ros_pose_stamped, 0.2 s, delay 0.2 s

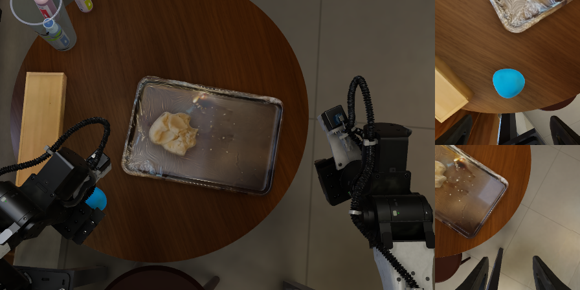R 269 -250 179, 43 23 -87, 48 -88 0, 48. L 164 191 100, 14 -11 -98, -58 -81 1, 84. Camera 103 -68 1091, 19 2 -98, 8 -100 0
right_pose: {position: {x: 0.2693, y: -0.2504, z: 0.1788}, orientation: {x: -0.937, y: -0.240, z: -0.245, w: 0.061}}
right_gripper: {position: 0.0484}
left_pose: {position: {x: 0.1642, y: 0.1912, z: 0.0996}, orientation: {x: 0.948, y: -0.305, z: 0.084, w: 0.031}}
left_gripper: {position: 0.0844}

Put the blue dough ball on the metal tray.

right_pose: {position: {x: 0.2694, y: -0.2506, z: 0.1788}, orientation: {x: -0.937, y: -0.240, z: -0.246, w: 0.060}}
right_gripper: {position: 0.0497}
left_pose: {position: {x: 0.1699, y: 0.1893, z: 0.0956}, orientation: {x: 0.949, y: -0.301, z: 0.089, w: 0.030}}
left_gripper: {position: 0.0829}
